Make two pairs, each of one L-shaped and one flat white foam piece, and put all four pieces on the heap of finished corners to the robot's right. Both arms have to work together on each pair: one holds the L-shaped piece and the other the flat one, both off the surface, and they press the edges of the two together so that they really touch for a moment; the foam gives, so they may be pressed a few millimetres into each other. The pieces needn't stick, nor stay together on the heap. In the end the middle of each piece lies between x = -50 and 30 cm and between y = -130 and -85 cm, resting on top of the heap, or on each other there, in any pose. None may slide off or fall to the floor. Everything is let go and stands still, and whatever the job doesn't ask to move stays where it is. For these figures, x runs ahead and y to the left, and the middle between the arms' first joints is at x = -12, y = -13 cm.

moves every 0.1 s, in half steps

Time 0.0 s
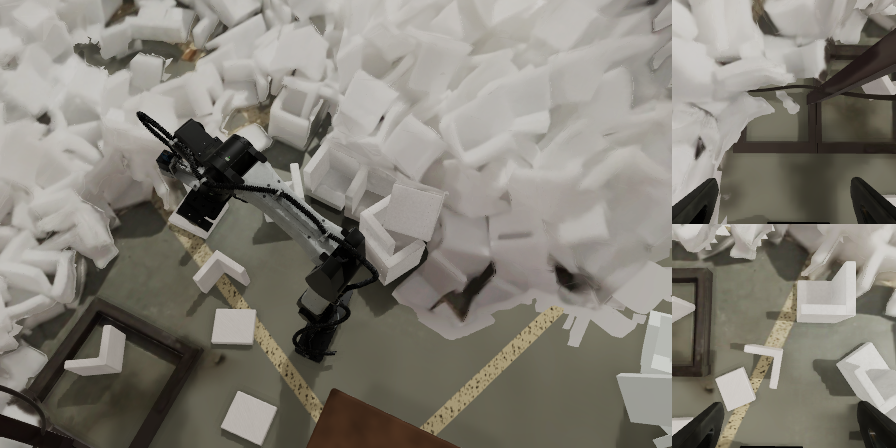C561 R432704376457588519542501591094 L367702237452586519538501592094

R496508500504488495466 L504508511504494495500
R493514499509476491466 L508516523506488490500
R483534498514456481483 L536538540509482475500
R473552497519438471500 L561558553509476463500
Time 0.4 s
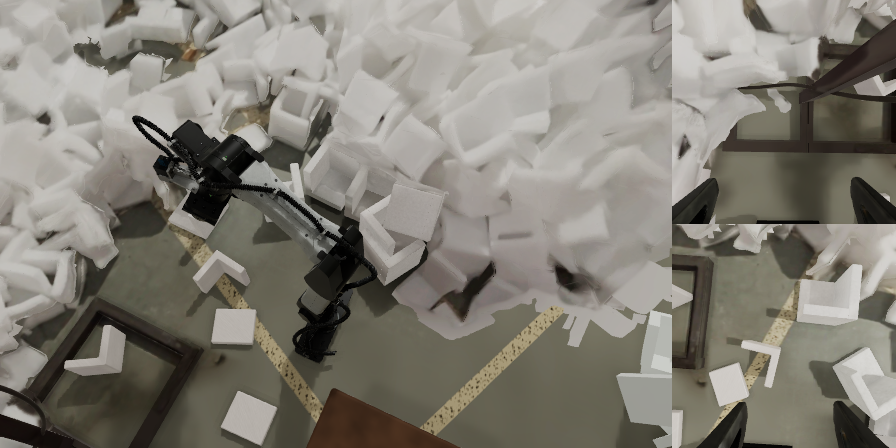C561 R431706376458589518535498594061 L368703240455587520536497593094

R464574493520418462500 L599580551502470451500
R462586489521406459500 L628590546493464442500
R464592485520398457500 L644590542479464445500
R469594481518392458500 L648582537469468453500
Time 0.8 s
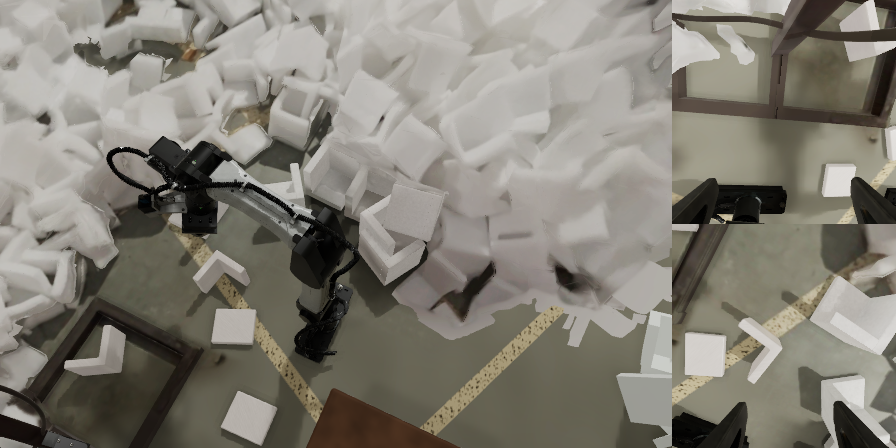C561 R424721372473596507485489598061 L386720254480597514528492596094

R473592476516388459500 L645582534458474466500
R478594473513388461500 L639584533452480474500
R477596471510394465500 L634590531450486489500
R474598473507402471500 L628598532449488498500
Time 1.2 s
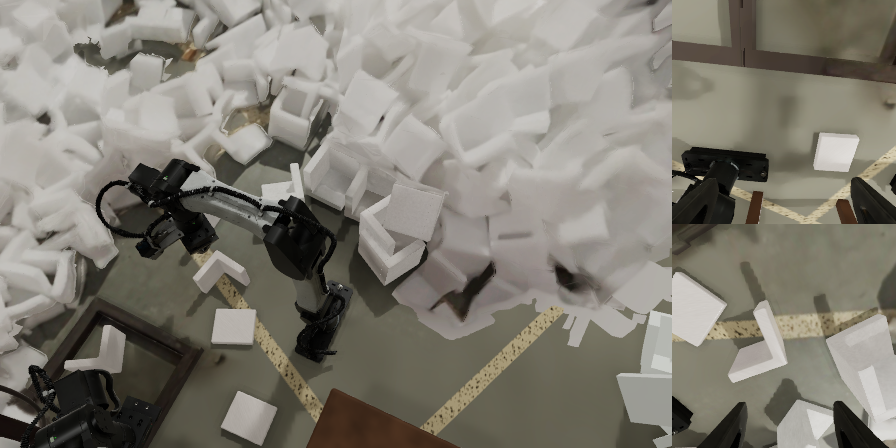C561 R419736367489599502436492576061 L411735265493600494531508595094

R486602478504430477500 L625596536460490515500
R498604483501454481500 L618590549474490528500
R512582489498474485500 L619582558495488537500
R516560491498484488500 L623578565511488540500
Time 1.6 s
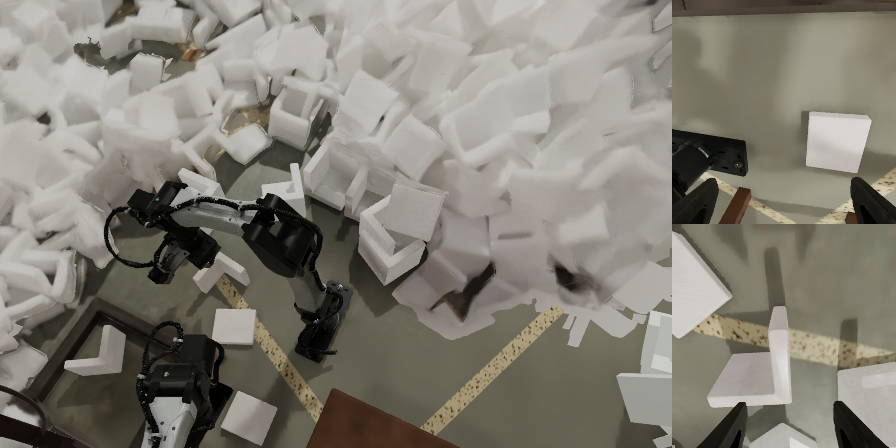C561 R418751364498600500420498560061 L435749275483597482536523590094

R511532494500490491500 L627576560524490535500
R511518494499494494500 L627576556529494527500
R509510495499496494500 L590580530522494520500
R512510493498496492500 L552586512513496516500
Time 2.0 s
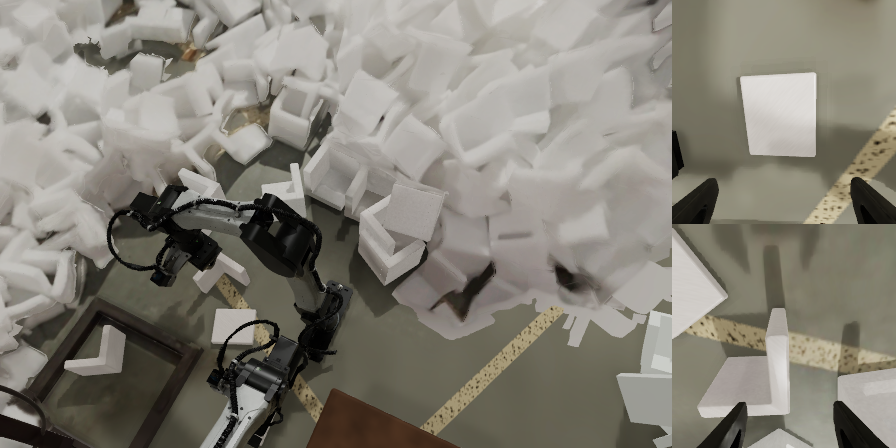C561 R418754364497600501419497558061 L457762282473596495540516590094

R514508492497496490500 L507572492503494514500
R516508491497496490500 L484554484497494515500
R516508491497496490500 L481528486498496513500
R514506492498498492500 L483514486497496511500
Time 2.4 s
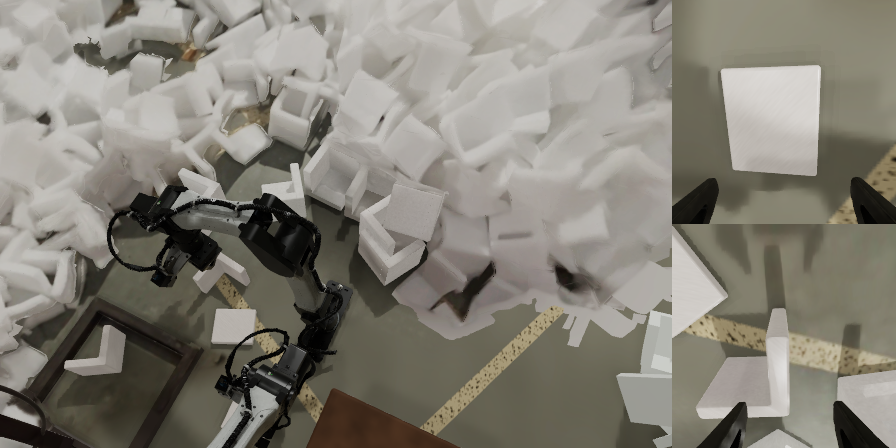C561 R418754364498600501418498557061 L458769282471596496537515592094

R514504492498498492500 L483508486497498511500
R513502495499500494500 L484506484495498512500
R510500497 L483504482492498511500
R506500499 L483504482492498511500
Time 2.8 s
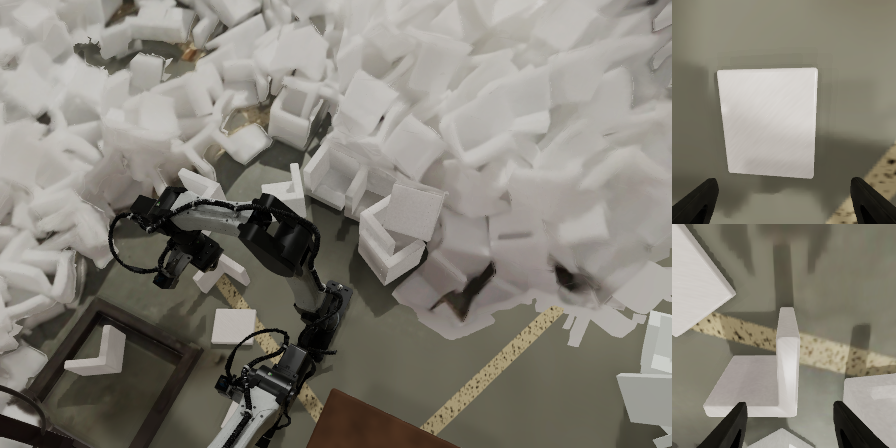C561 R419755364500600500418500557061 L457770283470595497536514592094

L485504481492500511500
L488502482493500508500
L490500482492500507500
L493498488493500504500
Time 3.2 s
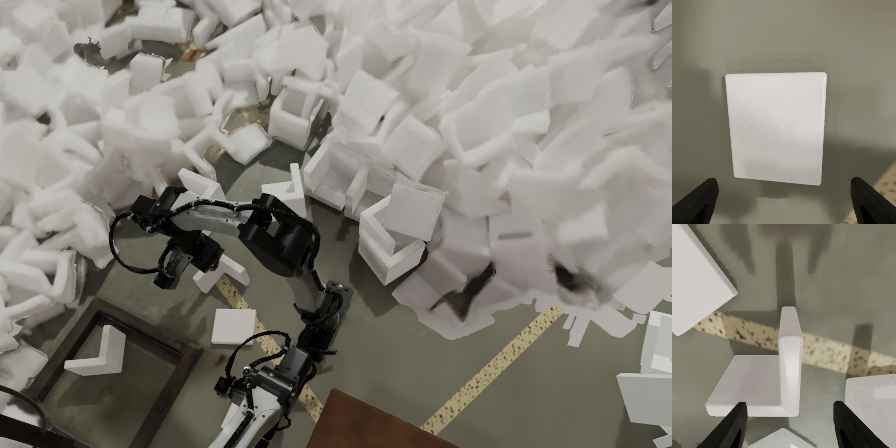C561 R420755363501600500418501557061 L456770281467594495535517592094

L495498491
L497498495
hold
hold
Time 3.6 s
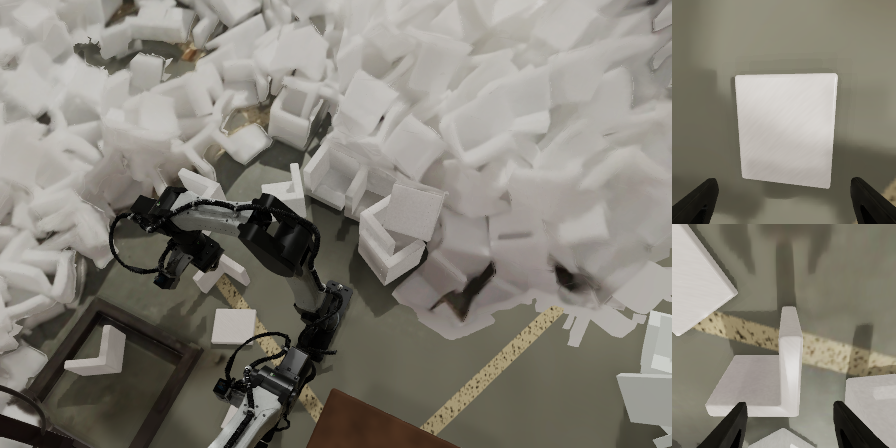C561 R420755363501600500418501557061 L455770280466594493535520592094

L502498504
L502498504
L502498504
L502498504
L502498504
L502498504
L502498504
R494504501 L507512508504500498500
R489510504502500504500 L509524513
R487524505 L508534510
R485536506 L506540511
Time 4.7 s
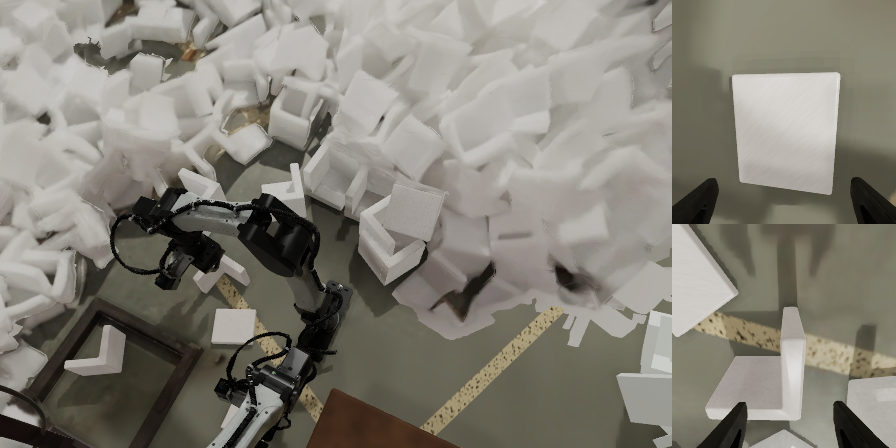C561 R420756363502600500418502557061 L456772280465593492535521591094

R485544506501500506500 L503536505507500496500
R482548508501500506500 L500532500505500497500
R483544507 L501526502509500495500
R483540507503500505500 L504522507514500492500
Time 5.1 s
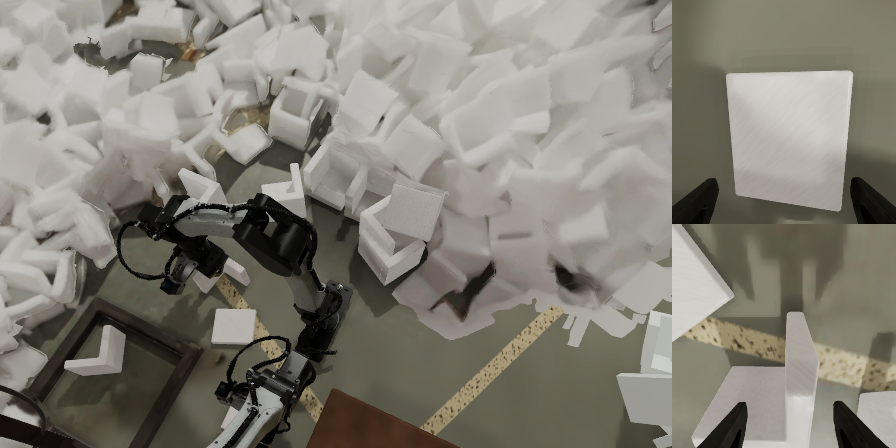C561 R421763363502600499418502557061 L455776279465593492535521591094

R485532506 L506522511522500490500
R487526505502500504500 L508516514529500486500
R487516505 L507510512532500487500
R485512506 L506510511530500488500
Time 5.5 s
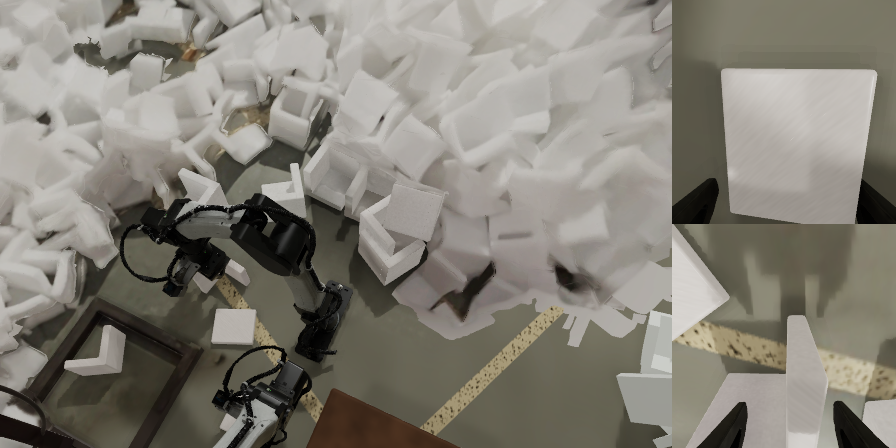C561 R421766363502600500418502557061 L454779277468595498536514592094

R487508505 L508506514526500490500
R489508504 L509504516520500491500
R489508504 L509502516515498494500
R489508504 L509500516513498495500
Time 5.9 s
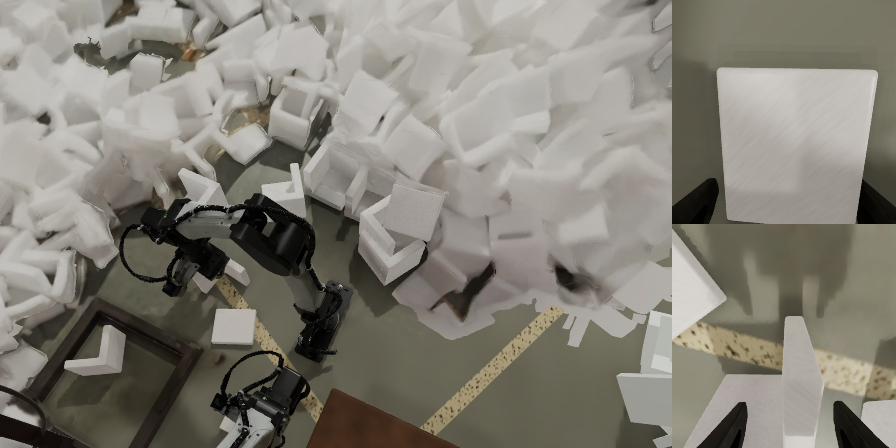C561 R421766363502600500418502557061 L454780277470595503536509593094

R490506503 L509500516513498495500
R492504502 L508500514511498496500
R496500502 L507500512511500494500
R498500501 L506498511507500496500
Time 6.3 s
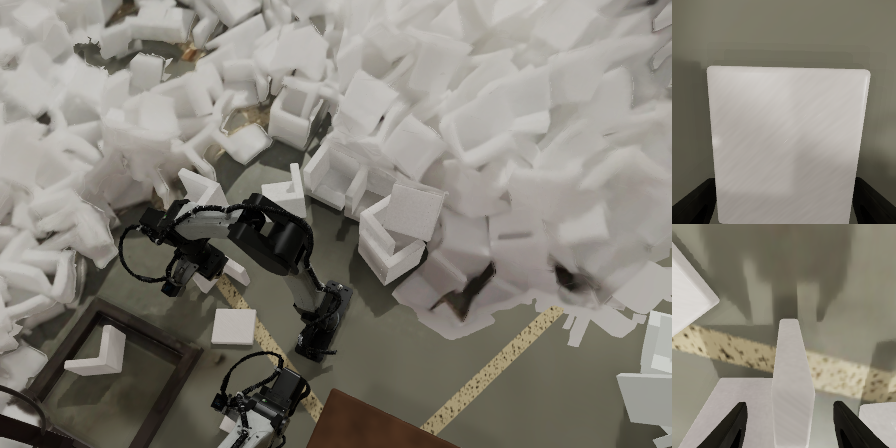C561 R420767363501600500418501557061 L454780278471596506536505593094

L504498507505500497500
L503498505
hold
hold
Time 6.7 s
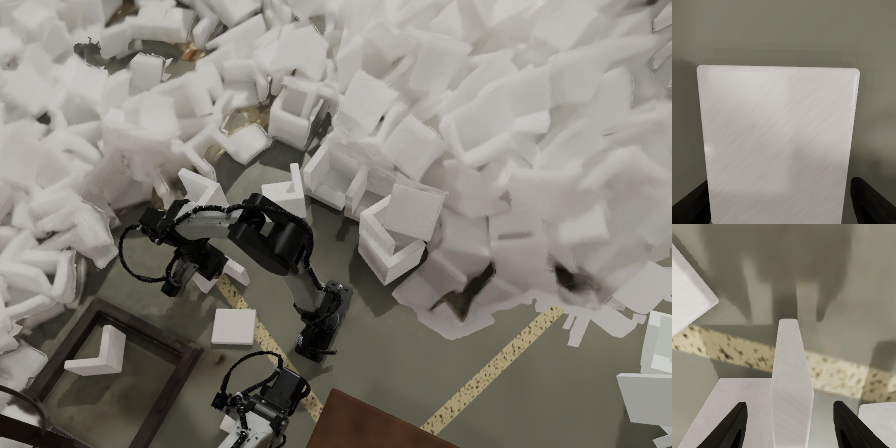C561 R419767363501600500418500557061 L455780279472596508536503593094

hold
hold
R500500500499500498460 L499500498498500501460
R500500500499500498460 L499500498500500500460
R500498500500500500460 L499500498500500500460
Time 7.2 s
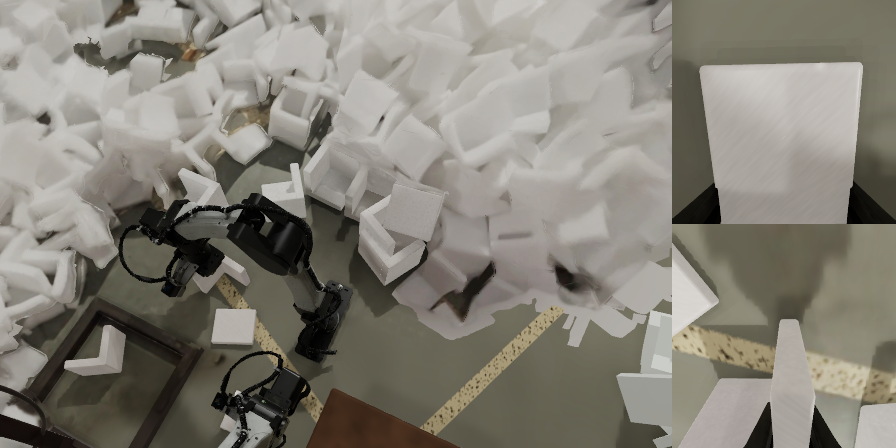C561 R420767363501600500418501557019 L455780279472596508536503593080

R500496500500500500479 L499500498500500500460
R500496500498500501485 L499500498498500501460
R500496500498500501486 L499500498498500501460
R500496500500500500487
R500496500500500500487
R504488498499500498490 L494486489495500503490
R510482497498500496490 L488472479489500506490
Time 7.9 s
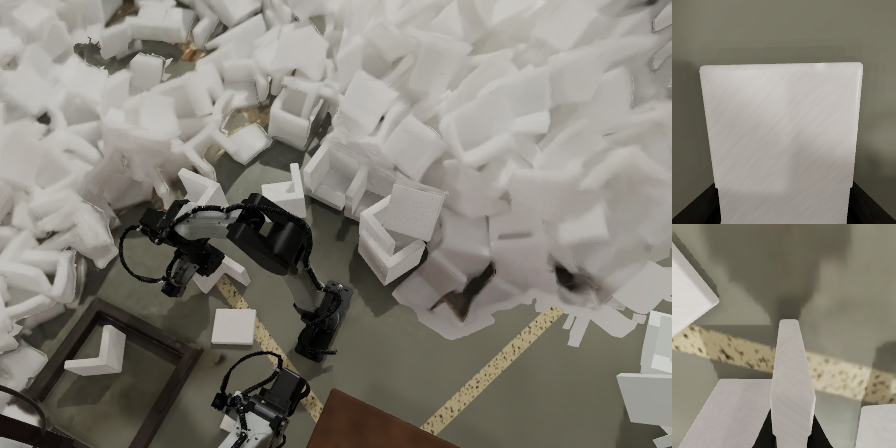C561 R420767363502600500418502557015 L455780278472596507536504593080

R513464495497502495490 L479438487490516515490
R512446493497504495490 L472408504493532520490
R505428488493518499490 L461398528493556533490
R500416484490534503490 L445406537488574545490
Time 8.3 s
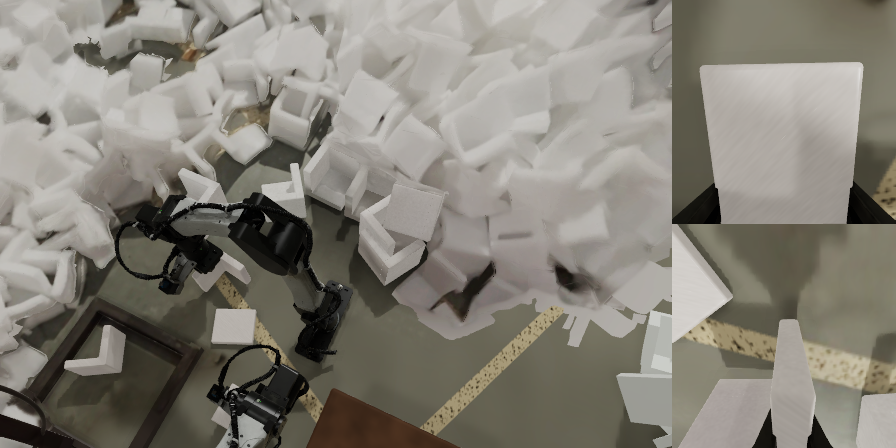C561 R420762363505600499420505559015 L452768281465593512548507587080

R504430475483552502490 L432426533477584558490
R508446466479564503490 L425436530470588567490
R515464457474572498490 L424436533465586569490
R516472455472578495490 L424434535460584572490
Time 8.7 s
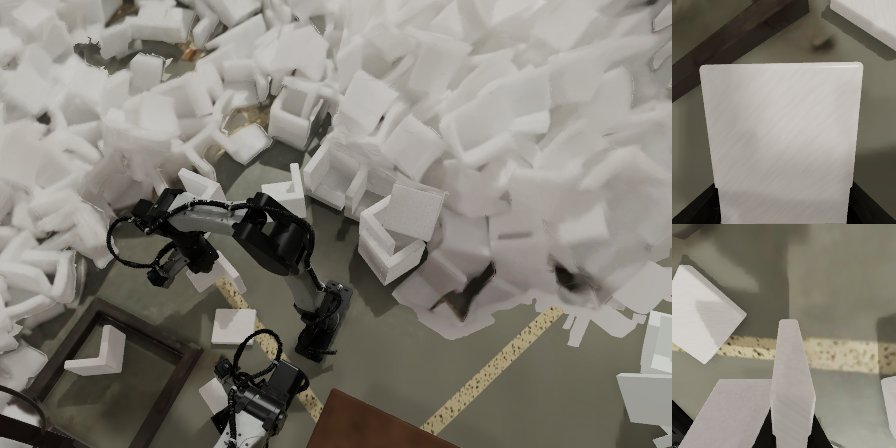C561 R421757360505599490438511578015 L445760285447582521573532560080

R514474456471580493490 L425430537455580575490
R514474458471582493490 L429430537449578578490
R514474460471582489490 L432428535443574579490
R516474459472582486490 L435426536438568582490
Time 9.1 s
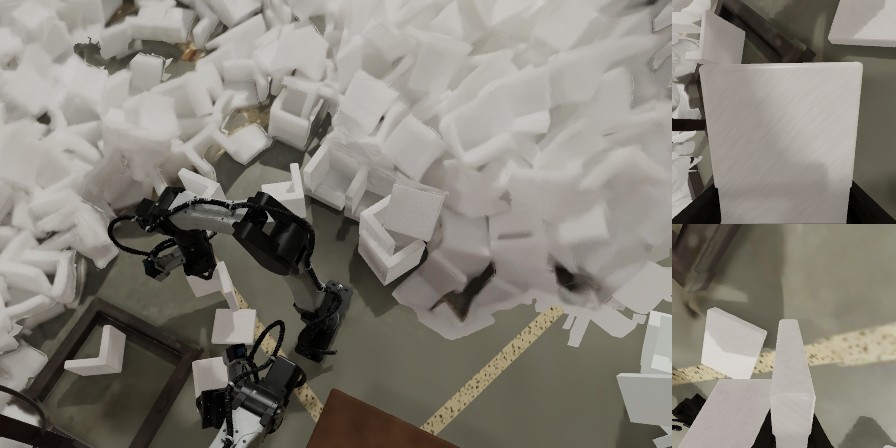C561 R423756355505597478471522593015 L437751290431566529572566523080

R516476459472576486490 L440424536434562582490
R516476459473572485490 L443420534432558583490
R514478460475564484490 L449424532433550578490
R517478461476558486490 L457426533436544574490
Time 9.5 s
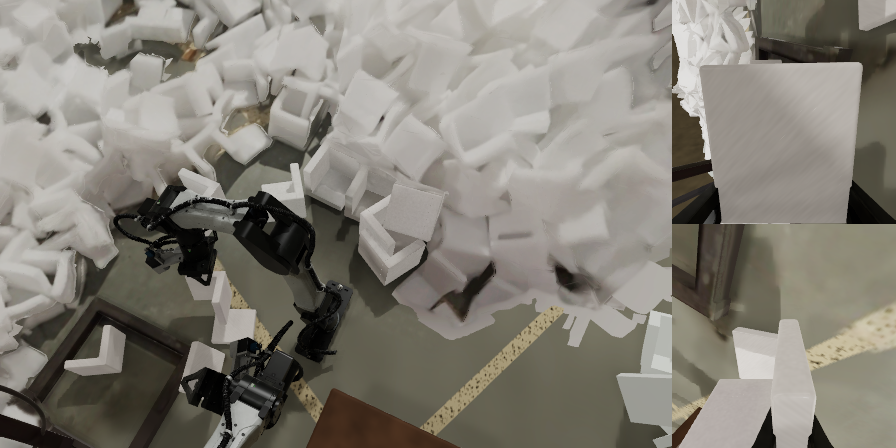C561 R423755351504595468503532595015 L431742293419548534545588484080

R514476460480544488490 L467440536447532561490
R514474458484532493490 L478454539457524551490
R508474461489520497490 L486474540469514535490
R507476464490512499490 L491488537479506523490
